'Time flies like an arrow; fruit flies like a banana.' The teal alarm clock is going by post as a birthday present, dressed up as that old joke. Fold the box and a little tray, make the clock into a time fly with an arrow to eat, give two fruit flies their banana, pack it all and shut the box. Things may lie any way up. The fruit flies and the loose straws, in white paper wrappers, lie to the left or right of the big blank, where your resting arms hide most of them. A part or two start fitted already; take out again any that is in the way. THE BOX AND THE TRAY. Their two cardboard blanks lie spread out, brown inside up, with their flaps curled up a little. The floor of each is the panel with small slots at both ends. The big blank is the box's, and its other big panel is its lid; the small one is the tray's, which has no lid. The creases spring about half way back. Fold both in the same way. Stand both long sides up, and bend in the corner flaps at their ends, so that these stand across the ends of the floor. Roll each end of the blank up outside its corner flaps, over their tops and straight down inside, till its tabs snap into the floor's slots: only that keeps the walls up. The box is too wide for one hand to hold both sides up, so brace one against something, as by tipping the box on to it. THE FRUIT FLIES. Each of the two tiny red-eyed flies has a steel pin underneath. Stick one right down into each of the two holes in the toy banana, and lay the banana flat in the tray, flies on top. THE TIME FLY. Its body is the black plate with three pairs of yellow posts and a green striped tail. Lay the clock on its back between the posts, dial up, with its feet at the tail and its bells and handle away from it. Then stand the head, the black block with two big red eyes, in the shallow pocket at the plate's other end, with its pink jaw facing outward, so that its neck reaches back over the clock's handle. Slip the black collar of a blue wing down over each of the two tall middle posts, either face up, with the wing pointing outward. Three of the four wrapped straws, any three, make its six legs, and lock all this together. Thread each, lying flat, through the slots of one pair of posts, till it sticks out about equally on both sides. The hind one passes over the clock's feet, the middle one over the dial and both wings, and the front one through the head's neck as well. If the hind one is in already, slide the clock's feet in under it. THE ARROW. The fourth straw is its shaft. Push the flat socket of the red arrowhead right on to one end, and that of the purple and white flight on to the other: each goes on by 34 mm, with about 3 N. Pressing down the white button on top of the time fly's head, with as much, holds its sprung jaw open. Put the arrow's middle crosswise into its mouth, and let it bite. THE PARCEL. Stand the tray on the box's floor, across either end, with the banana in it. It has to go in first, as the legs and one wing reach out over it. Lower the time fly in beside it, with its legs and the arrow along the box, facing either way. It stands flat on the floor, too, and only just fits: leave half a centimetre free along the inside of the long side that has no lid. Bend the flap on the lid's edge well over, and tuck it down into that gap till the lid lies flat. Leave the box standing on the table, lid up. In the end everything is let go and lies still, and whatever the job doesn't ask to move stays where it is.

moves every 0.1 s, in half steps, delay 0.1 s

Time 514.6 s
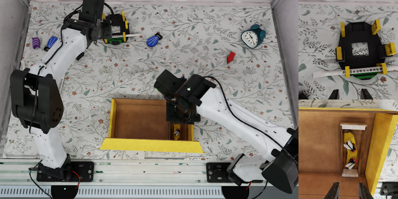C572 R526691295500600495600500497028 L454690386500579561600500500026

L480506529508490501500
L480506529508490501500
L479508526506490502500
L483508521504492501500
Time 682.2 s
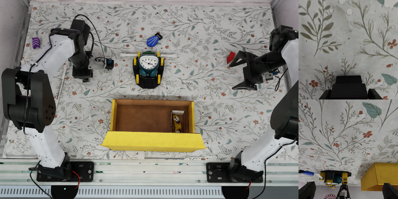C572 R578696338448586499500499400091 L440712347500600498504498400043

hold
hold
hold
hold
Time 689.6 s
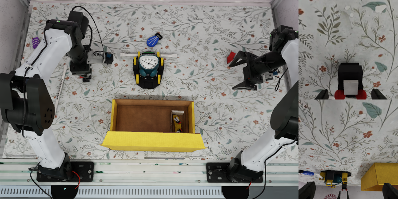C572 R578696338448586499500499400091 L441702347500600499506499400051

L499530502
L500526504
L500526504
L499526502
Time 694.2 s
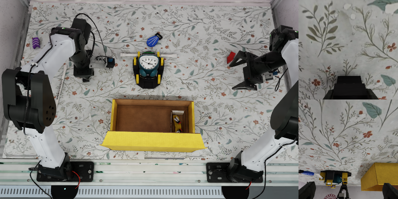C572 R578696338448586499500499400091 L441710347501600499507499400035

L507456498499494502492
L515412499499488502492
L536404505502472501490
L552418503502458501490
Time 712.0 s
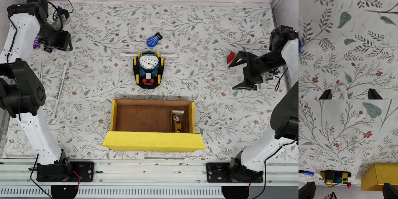C572 R578696338448586499500499400091 L417701371513598516596492472043

L429470522524520498500
L450470519520516497500
L443472521522516500500
L443476521522518500500
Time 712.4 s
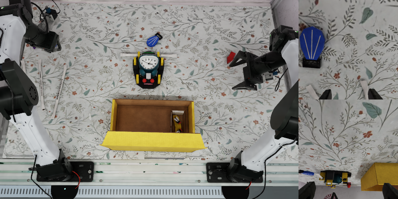C572 R578696338448586499500499400091 L406700371513597520594494468043

L440478524522518500500
L446478524522516500500
L457490524520514499500
L472500524518514498500
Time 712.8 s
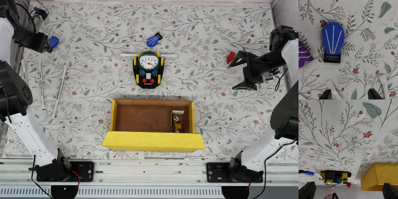C572 R578696338448586499500499400091 L396700372513596524593497464043

L482506525516514497500
L488510521512512496500
L489512517510510495500
L491510514510508495500
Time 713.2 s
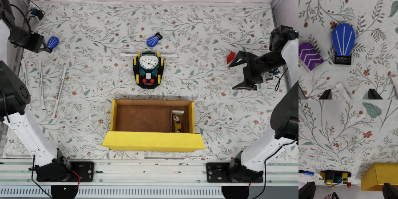C572 R578696338448586499500499400091 L393701373512596527592499461043

L491506514510508497500
L491506514510508497500
L490504515510508495500
L493502512510508495500
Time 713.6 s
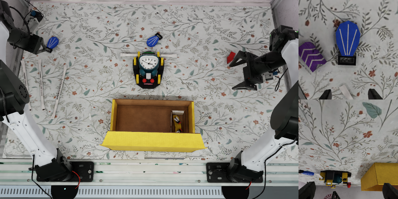C572 R578696338448586499500499400091 L391704373512595527592500460043

L498500512508506495500
L502496511508506495500
L504494512508506495500
L504494512508506495500
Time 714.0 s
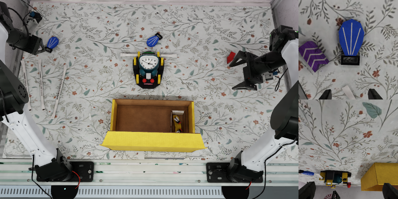C572 R578696338448586499500499400091 L389705374512595528592500460043

L504494512508506497500
L505494510508506497500
L503494510506506496500
L503496508506504496500
L503496508506504496500
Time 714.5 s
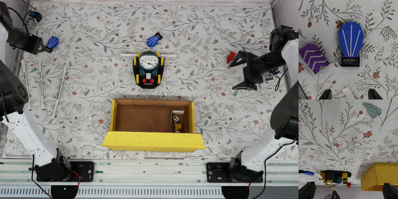C572 R578696338448586499500499400091 L389705374513595529591500459043

L502494507506504496500
L502494507505504498500
L502494505503504497500
L502494505
L502494505
L502494505
L502492505505502498500
L500494504
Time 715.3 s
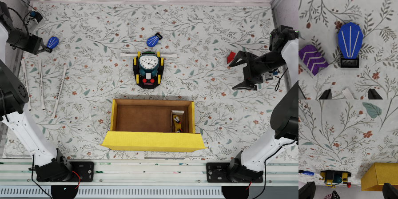C572 R578696338448586499500499400091 L390705374514595529591500458043

L500494504
L505510510
L508526514
L510540519
L510546519503502499500
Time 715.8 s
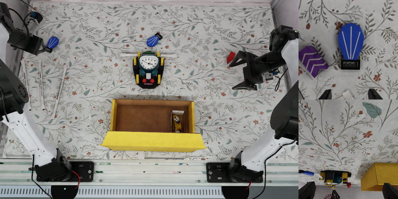C572 R578696338448586499500499400091 L390707375514595530591500458043

L508534518
L510524519
L510518519
L513518518
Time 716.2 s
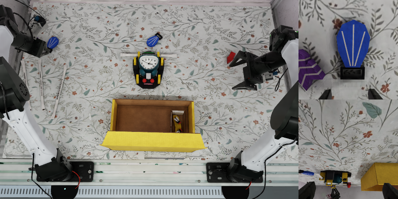C572 R578696338448586499500499400091 L389713376514595529591500458043

L512520513
L511518511
L510516512
L510516514
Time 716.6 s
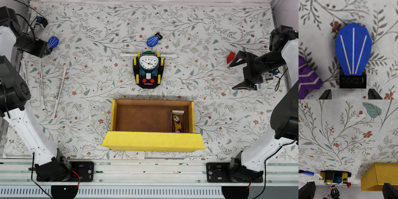C572 R578696338448586499500499400091 L390716377514595530590500457043

L510516512
L511512511
L510506508
L508502507
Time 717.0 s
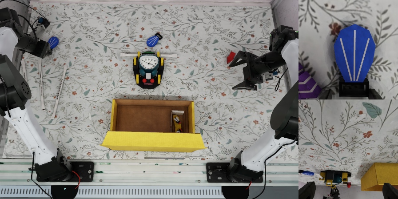C572 R578696338448586499500499400091 L390718378514594530590500457043

L509502505
L509502505
L509502505
L509500505
L509500505
L509500505
L509500505
L509500505
L509500505
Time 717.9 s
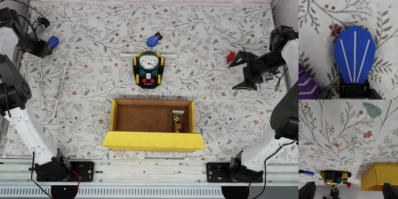C572 R578696338448586499500499400091 L390718378514594530590501457043

L505500504
hold
hold
hold
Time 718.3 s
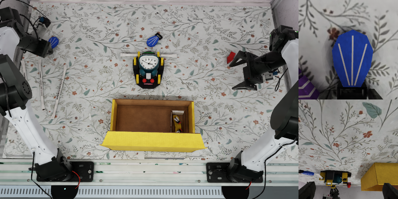C572 R578696338448586499500499400091 L391718379514594531590501457043

L500502500500500500495
L500502500500502500495
L500502500500500500490
L500502500500502500490
L501500498500502500490
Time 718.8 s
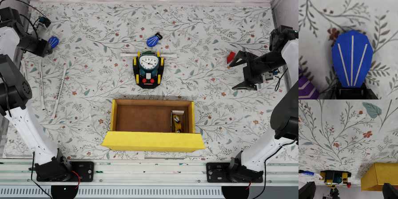C572 R578696338448586499500499400091 L391718379514594531590501457034

L500500500500502500490
L501500498500500500495
L500500500500502500495
L501500498500502500495
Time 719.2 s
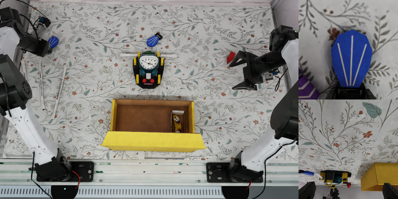C572 R578696338448586499500499400091 L391718379514594531590501457032

L501500498500500500505
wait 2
L522472493496490499490
L545442487491480496490
L572442480484468496490
L590444472482462497490
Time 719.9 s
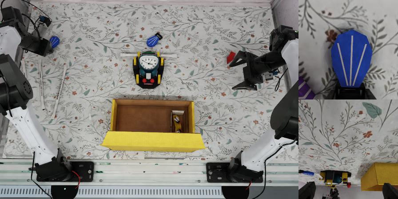C572 R578696338448586499500499400091 L393718379514594530592499461031

L562448477487466501490
L551454472489460502490
L549458473488454504490
L531460475490460505490
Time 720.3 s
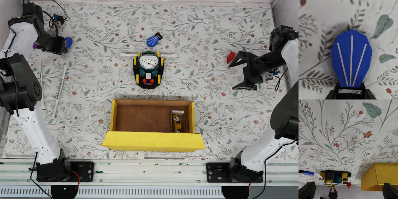C572 R578696338448586499500499400091 L410716376513597521597492476031

L543456476493458506490
L556458470493456506490
L542460473495462507490
L547460473495458509490
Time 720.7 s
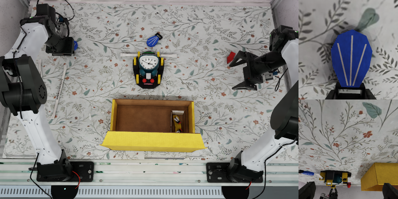C572 R578696338448586499500499400091 L419715372509598517600492494031

L549462472494452511490
L534462472496460509490
L543462465496458509490
L547464460496454511490
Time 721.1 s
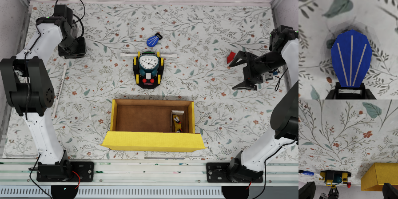C572 R578696338448586499500499400091 L429715369504599514599494511031

L532464467498460512490
L541464464499456513490
L543466459501452513490
L529466464501458513490
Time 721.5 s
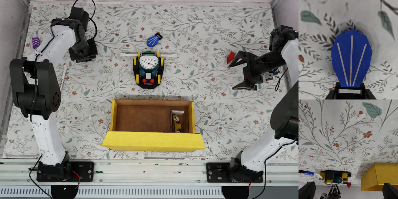C572 R578696338448586499500499400091 L439714365499599512596497529031

L536464462505456515490
L539464459507452515490
L524464466508460514490
L533462463510458514490
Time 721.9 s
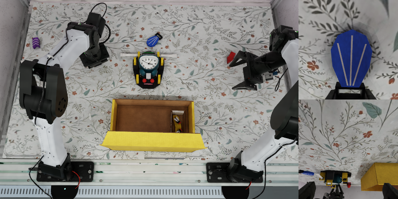C572 R578696338448586499500499400091 L449714359493599510589502546031

L536460462513452516490
L518460468511460515490
L524460464515456516490
L528458461518452515490
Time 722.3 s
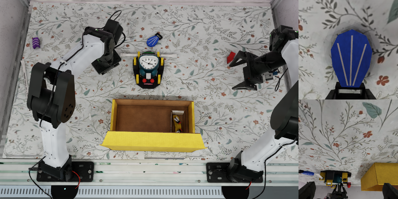C572 R578696338448586499500499400091 L457714354488599511581504559031

L532460454521448519490
L535462453521450517490
L522464464520456516490
L500476477518464513490
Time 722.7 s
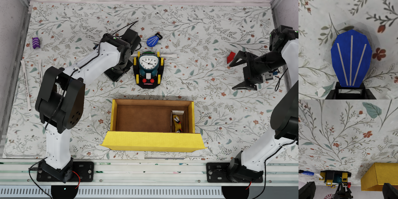C572 R578696338448586499500499400091 L467714348481597513568503574031

L488486487515472512490
L479494492512478513490
L485492499513484511490
L489494502511488511490
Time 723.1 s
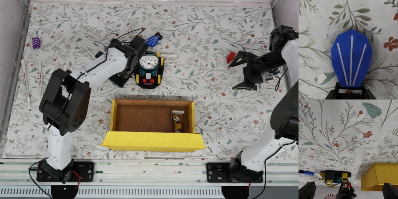C572 R578696338448586499500499400091 L470716344477596514556501583031

L489496500509492510490
L485500501507494511490
L480506501504496512490
L480508501504498512490
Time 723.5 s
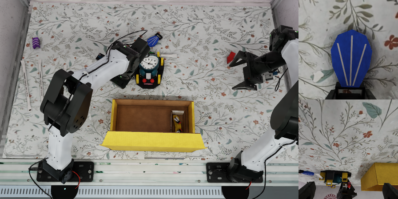C572 R578696338448586499500499400091 L472717343477596516552499585031

L480506501504500512490
L480504501502500511490
L481504499501500509490
L482502497499500508490
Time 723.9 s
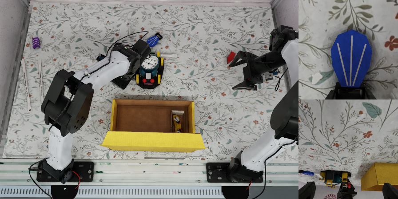C572 R578696338448586499500499400091 L472717344475595518552498585031

L482502497499500508490
L482502495499500508490
L482502495499500508490
L482502495499500508490
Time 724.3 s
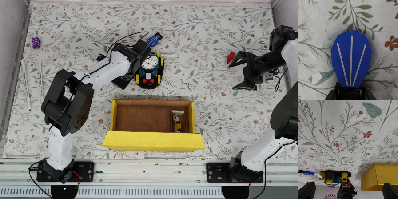C572 R578696338448586499500499400091 L472717344475595518552498585031

L482502495497500507517
L482502495497498507517
L484500498497500507512
L484498496497500507500
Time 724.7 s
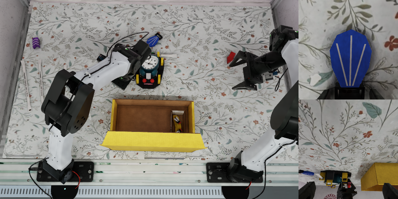C572 R578696338448586499500499400091 L472718344475595519553497585046

L484498496497500507500
L484498496497498507500
L484498496497498507500
L484498496497500507500
L484498496497500507500
L484498496497500507500
L484498496497498507500
L484498496497498507500
L484498496497500507500
L484498496497500507500
L484498496497500507500
L484498496497500507500
L484498496497500507500
L484498496497498507500
L487498499498498506500
L491498501
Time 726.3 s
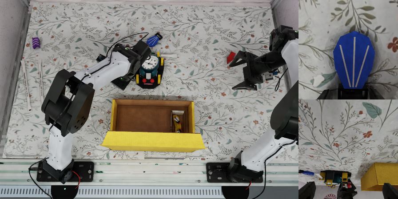C572 R578696338448586499500499400091 L471718343473595518553499585047

L495498502
L495498502
L496496505
L496498505
L496498505
L496496505
L496496505
L496498505
L496498505
L496496505
L499482508505500498500
L500466511510500497500
L504452512513500494500
L505436515516500491500
L505402515513500488500
L506372513509500486500
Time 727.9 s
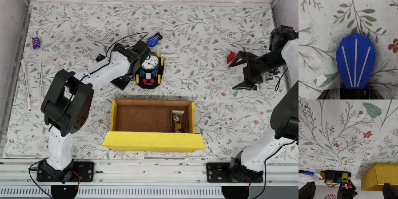C572 R578696338448586499500499400091 L470716343473594518553499585047

L500382511496500477500
L497404503482502468500
L491440490470504461500
L493460485464506459500
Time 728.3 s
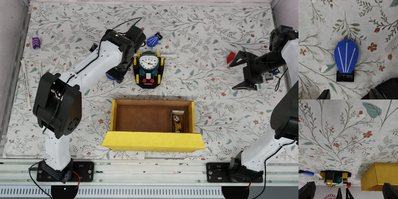C572 R578696338448586499500499400091 L469704346481597515550497587047

L502468484466510453500
L509472486468510449500
L513482488469510446500
L514486490470510444500
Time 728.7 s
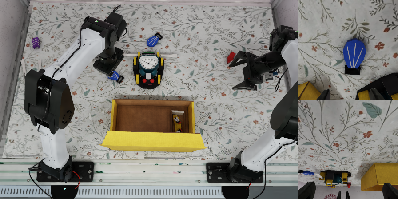C572 R578696338448586499500499400091 L465700345500600498549501587047

L518494492477508453500
L523498496486508463500
L527500497494508470500
L523500500497506475500
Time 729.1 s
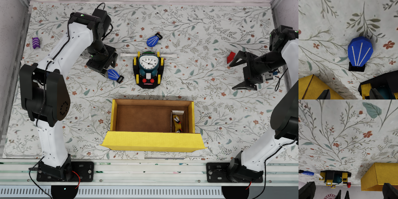C572 R578696338448586499500499400091 L463702345518597486549504587047

L521504501498506478500
L514510503499504480500
L511514504499502480500
L513506505502502484500
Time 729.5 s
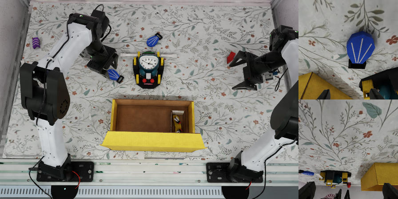C572 R578696338448586499500499400091 L464703344524596483551503586047

L516500508503502486500
L516494508504504489500
L514494508504504491500
L514494509505502491500
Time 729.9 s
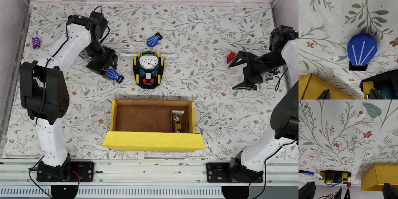C572 R578696338448586499500499400091 L464705344527595482551502586047

L514492509505502491500
L514490509505502491500
L514490508505502491500
L512490507505502491500
L512490507505502491500
L512490507505502491500
L512490507505502491500
L512490507505502491500
L511490506505502493500
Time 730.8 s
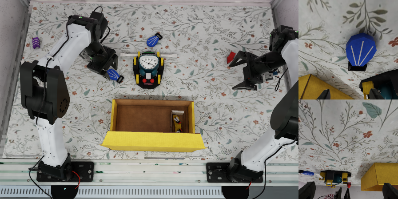C572 R578696338448586499500499400091 L465705344528594482552501586047

L509492505
L506492502
L504492501
L504492501
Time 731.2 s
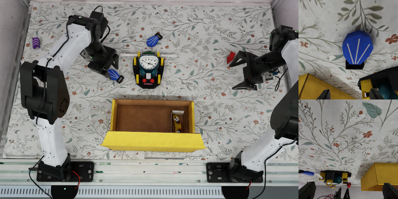C572 R578696338448586499500499400091 L466705345529594482552500585047

L504492501
L502492501
L502492501
L504492501
L502492501
L502492501
L504492501
L510508502501502498500
L519524501
L524540498499504497500
L524548498497504497500
L523540500497504497500
L522534500
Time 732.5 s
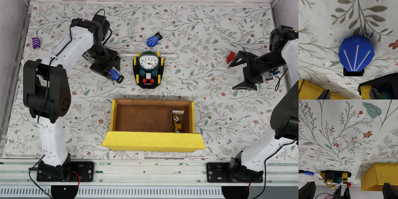C572 R578696338448586499500499400091 L467710345530594481553500585047

L520526499
L519526496
L518524498
L516522497
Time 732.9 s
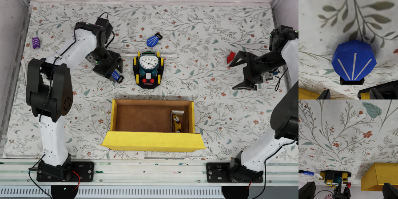C572 R578696338448586499500499400091 L469713344531593481554499584047

L514522497
L513522494
L513522494
L512518496
